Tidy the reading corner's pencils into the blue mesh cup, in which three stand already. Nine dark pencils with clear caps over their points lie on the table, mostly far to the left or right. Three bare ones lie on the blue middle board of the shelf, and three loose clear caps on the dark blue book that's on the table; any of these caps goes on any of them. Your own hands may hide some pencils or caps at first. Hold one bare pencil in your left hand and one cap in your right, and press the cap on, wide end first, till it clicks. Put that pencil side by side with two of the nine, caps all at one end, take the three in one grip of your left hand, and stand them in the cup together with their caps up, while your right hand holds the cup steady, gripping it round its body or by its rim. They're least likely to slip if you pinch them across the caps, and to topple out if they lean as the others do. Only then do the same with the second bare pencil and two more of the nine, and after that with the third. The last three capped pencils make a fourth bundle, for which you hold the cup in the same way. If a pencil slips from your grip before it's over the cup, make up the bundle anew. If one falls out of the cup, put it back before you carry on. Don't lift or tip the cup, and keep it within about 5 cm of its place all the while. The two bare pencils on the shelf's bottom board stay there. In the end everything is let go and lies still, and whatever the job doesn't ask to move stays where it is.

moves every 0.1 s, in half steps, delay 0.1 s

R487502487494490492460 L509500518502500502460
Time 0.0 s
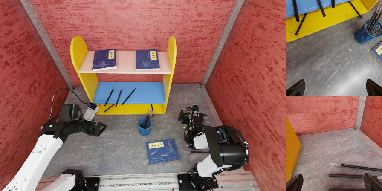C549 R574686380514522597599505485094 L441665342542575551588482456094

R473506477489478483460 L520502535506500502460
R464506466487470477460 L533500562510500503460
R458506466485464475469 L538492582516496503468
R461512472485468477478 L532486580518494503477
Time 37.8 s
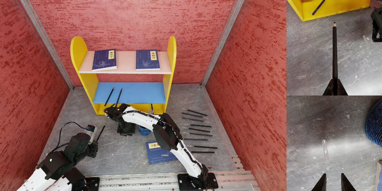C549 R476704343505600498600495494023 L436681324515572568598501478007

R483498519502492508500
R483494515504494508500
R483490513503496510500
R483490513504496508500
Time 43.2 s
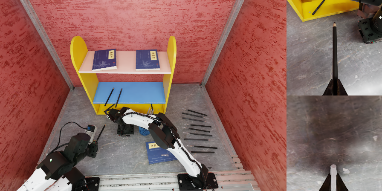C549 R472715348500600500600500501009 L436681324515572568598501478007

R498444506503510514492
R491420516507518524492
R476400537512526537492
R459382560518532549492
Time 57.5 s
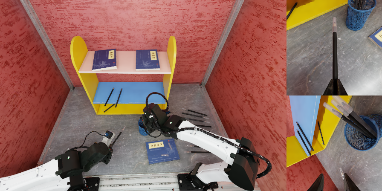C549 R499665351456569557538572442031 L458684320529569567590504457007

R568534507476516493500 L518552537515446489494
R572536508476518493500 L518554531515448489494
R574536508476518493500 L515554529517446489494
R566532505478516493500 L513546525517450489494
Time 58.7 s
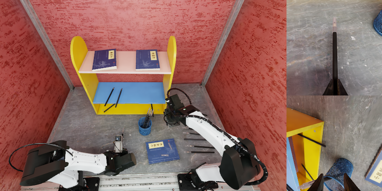C549 R536680361485588544522547414031 L467707326499566575600500502007

R559526515478512493500 L484486505510494509494
R561524517478514491500 L484490503508496508494
R563524519478514491500 L486492503506498508494
R559524515480512491500 L488496501504498506494
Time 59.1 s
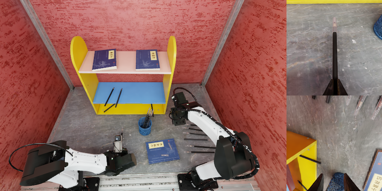C549 R547686364493593536515537408031 L466706327497563577600500504007

R563526515478514491500 L492500500
R565526515478514491500 L496500500
R563524517478514491500
R567526515479516489500
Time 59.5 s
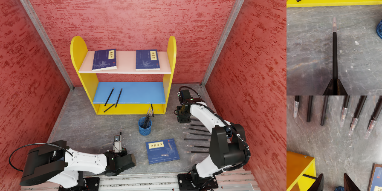C549 R557690367499596529509529405031 L465705327495562578600502505007

R571528516477516487500
R569526514479516487500
R573530514477518485500
R576530510475518485500
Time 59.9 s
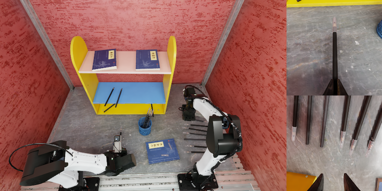C549 R569695372506598520500520402031 L464705327494562578600503505007

R572528510477518487500
R572526508477516487500
R564524503477516487500
R556522503479514489500
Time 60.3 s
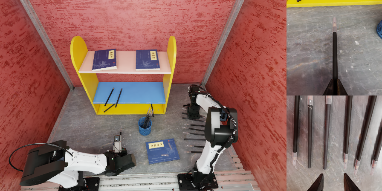C549 R580700376512599511491512401031 L464705327494562578600503505007

R548520496479512489500
R535514490480508491500
R529510489482508491500
R525510489484506493500
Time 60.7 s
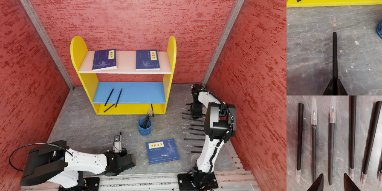C549 R587702378516599506486508401031 L464705327494562578600503505007

R525510489484508493500
R525512489484508495500
R523510489484506495500
R521510489484506495500
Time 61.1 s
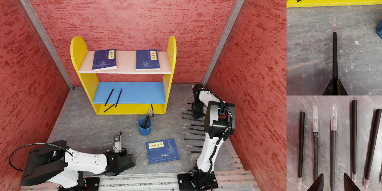C549 R590703379518598503484506401031 L464705327494562578600503505007

R521510487484506493500
R515508487484506495500
R509506484486504495500
R507504484488504495500
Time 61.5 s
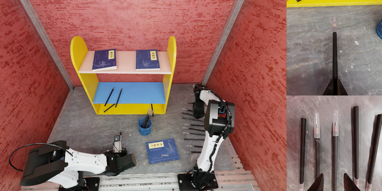C549 R593704380519598501482504402031 L465705327495562578600502505007

R505504482488504495500
R505504482488504497500
R503504482488504497500
R503504484490502497500
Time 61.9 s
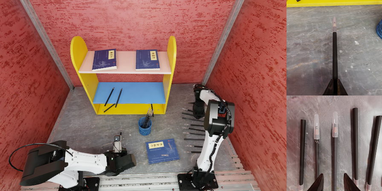C549 R593704380520598499482502402031 L465705327495562578600502505007

R503504488494502498500
R500502494
hold
hold
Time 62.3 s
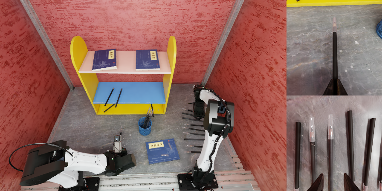C549 R593705378521598496482499402031 L465705327495562578600502505007

hold
hold
hold
R500518504500498500491 L500514500
R502534508500498500491 L500526500
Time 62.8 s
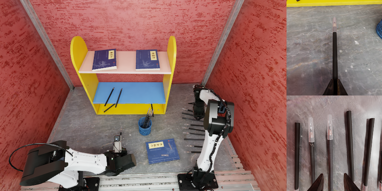C549 R593705378521598495481499402031 L465705327495562578600502505007

R503540510500498500495 L498534498
R504542508 L492538498
R502536504 L492534498
R502530502 L494530498
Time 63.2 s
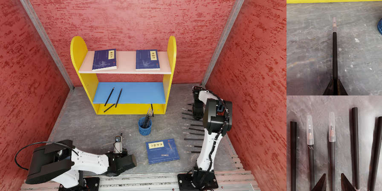C549 R594710379521598494481498402023 L465709327495562578600502505007

R502524502 L494524498
R500524502 L494518498
R500524500 L492512498
R500528498 L490512497
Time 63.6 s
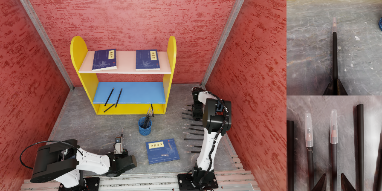C549 R594712380521598495481499402023 L466711328496562578600501505007

R500528496 L488512497
R500522498 L488512497
R500516498 L490510497
R500516494 L494506498
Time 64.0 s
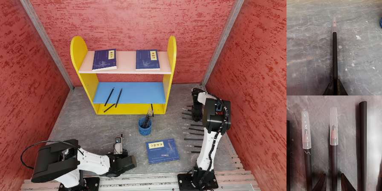C549 R594714380521598495481499402023 L465712327496562578600501505007

R500516494 L498502498
R500516494
R500516494
R500516494
R500516494
R500516494
R500516494
R500516496
R500516494
R500516494
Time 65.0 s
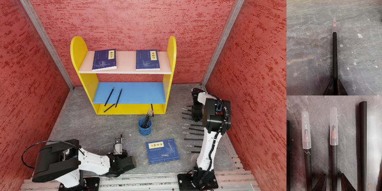C549 R594714380521598495481499402023 L465712327495562578600503505007

R500516494
R500516494500498500477 L500500502500500500514
R500516496500498500477 L500500502500500500513
R499516488496498502493 L500500502500500500510
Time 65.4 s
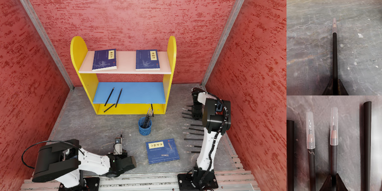C549 R594714381522598497481501402008 L464712327495562578600503505014

R497516488494498502494
R497516486494498504494
R497516486494498502494
R497494486494496502494 L502490500
R497474486494496504494 L502480500
R487448477496486502494 L502470500
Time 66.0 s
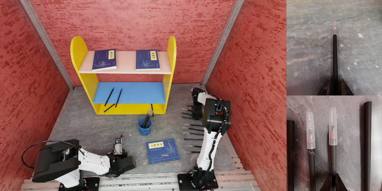C549 R594714381522598497481501402007 L464712327495562578600503505019

R477422471496474502494 L506460502
R479424477500476502494 L508466502
R464432466502474502494 L500462506494500498500
R446456451502470502494 L491454510488500497500
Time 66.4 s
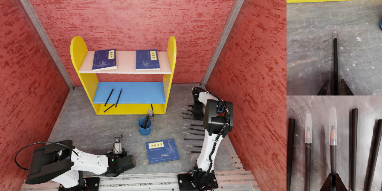C549 R593709377522598496489499401007 L464709327495562578600503505019

R435470441500468502494 L489446511484502497500
R433470446504468502494 L473458521478502499500
R434468459510468503494 L457476526472504503500
R436472459512468503494 L444488531470506504500
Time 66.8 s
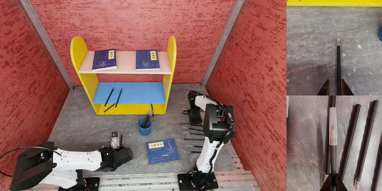C549 R584707366522597495503494400007 L461702330495568573600500508019

R432474456510468503494 L448492531468510502500
R430476456510468503494 L452494530468514500500
R430478458510470503494 L456494530470516498500
R430480456510470505494 L460490532472518497500
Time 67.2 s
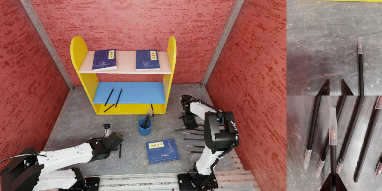C549 R573706357522598499520495402007 L448702336490578561599503512019

R430480458510470505494 L466484538474518493500
R428482458508472504494 L468480540476518493500
R424482460508472504494 L468480542476518493500
R422484458508474504494 L466484542474518493500
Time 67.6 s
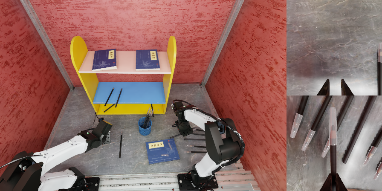C549 R562705348522598504537496407007 L438701342491587549599504512019

R424484456506478504494 L464484542474516493500
R424484458506478504494 L462482542476516491500
R424486458504480504494 L462482542478516491500
R424486456502480504494 L460482540478514493500
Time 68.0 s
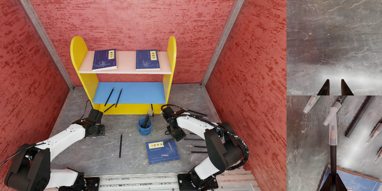C549 R549704342520598509552498414007 L429701348493593536599503510019

R424486454502480504494 L466484534480514493500
R424486456502480504494 L472484529484512493500
R422484458502480504494 L477486525486512493500
R420484462502480504494 L489486515492510494500
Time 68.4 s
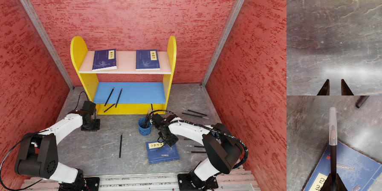C549 R537704334518598513564498423007 L422700354495597525600503508019

R416484464500480504494 L499488510496508494500
R416484466500480504494 L508488504500506494500
R416484464500480504494 L508486508502504494500
R416484462500480504494 L505484512504502496500
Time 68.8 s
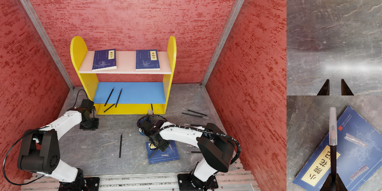C549 R525704329516597515573498432007 L420700354496598521600503505019

R422484462500480504494 L505484514506502496500
R422484462500480502494 L503486512506502496500
R420484462498478502494 L504492508
R436484469498484502494 L502494506
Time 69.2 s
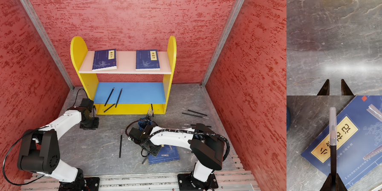C549 R513704323514598518582499443007 L421699355497598522600502504019

R433484471498482502494 L500494506
R432484468498478502494 L500494504
R445486475498482502494 L500496504
R443486479498478502494 L500496504
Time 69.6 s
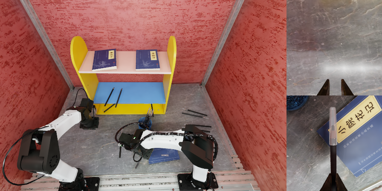C549 R500704318511598519588499453007 L421699355498598522600501504019

R441484483498474500494 L500496504
R428484496498468502494 L500496502
R426484504498462502494
R438484529498462500494
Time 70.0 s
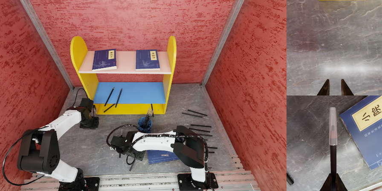C549 R490704317508598520593499464007 L421699356498597523600501504019

R444484547498462500494
R457484566498462500494
R470484573498466500494
R479484559498470500494
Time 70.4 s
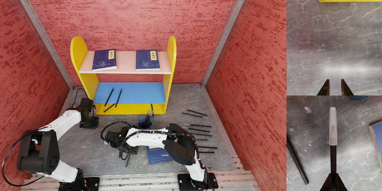C549 R482704324506598521598499479007 L421698356499597524600501504019

R480488545498470502494
R478492535498472502494
R478492533498474504494
R476492531498478504494
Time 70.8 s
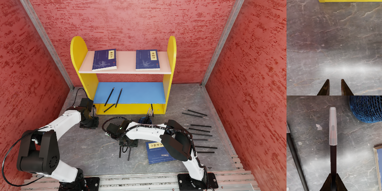C549 R481705332506598521599496491007 L421698356499597524600501504019

R477488523498484506494
R475490515500486508494
R477494511499486510494
R477498511497488510494
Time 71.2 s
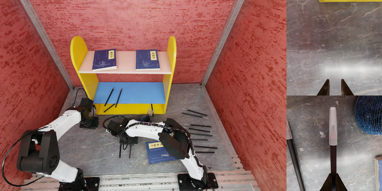C549 R481706335506598521600495497007 L421698356499597524600501504019

R479504511498488508494
R484510509498488506494
R484506503496490506494
R486500501496492508494
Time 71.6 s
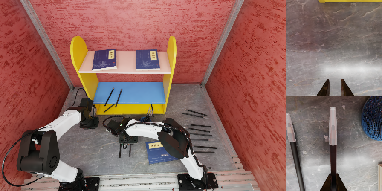C549 R480708337504598522600495502007 L421698356499597524600501504019

R488496499496496508494
R488496499496496508494
R488494497496496508494
R488494497496496506494
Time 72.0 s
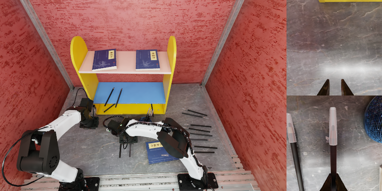C549 R479708337504598522600496503007 L421698356499597524600501504019

R492494498498498506494
R494494500
R494494500
R496492502
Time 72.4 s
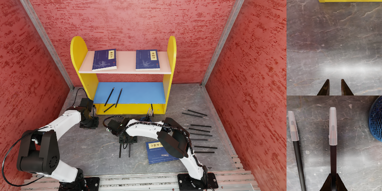C549 R478709337501598520600498505007 L421698356499597524600501504019

R498492502
R498492502
R500492502
R500492502
R500492502
R498492502
R498494500
R498494500
R494504500
R490512499
R488520499
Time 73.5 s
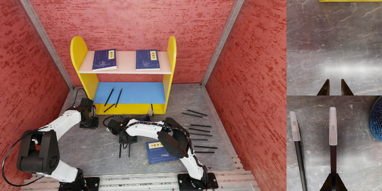C549 R478708337501598520600498505007 L421698356498597524600501504019

R488526499
R490526497
R494532498
R496538498
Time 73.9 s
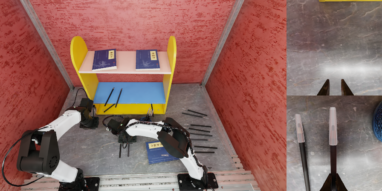C549 R477708338498598521600501505007 L421698356498597523600501504019

R498544496
R500550496498500494494
R504550494496500492494
R506546494496502492494
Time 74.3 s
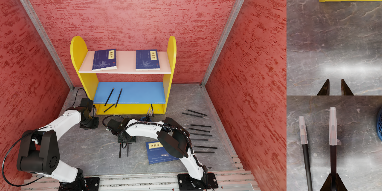C549 R476709338497598522600502505007 L421698356498597523600501504019

R504540494496502492494
R504538492496500492494
R504538492496500492494
R504536492496500492494
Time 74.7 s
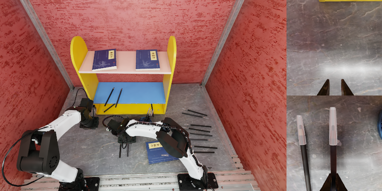C549 R476710338498598521600501505007 L421698356498597523600501504019

R504530494498502494494
R502516496
R498504496
hold
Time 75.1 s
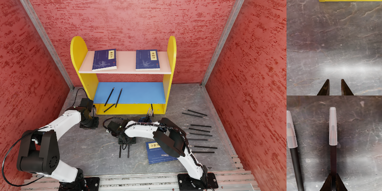C549 R476714338500598520600499504007 L421698356498597523600501504019

hold
hold
R504502500
R504500500
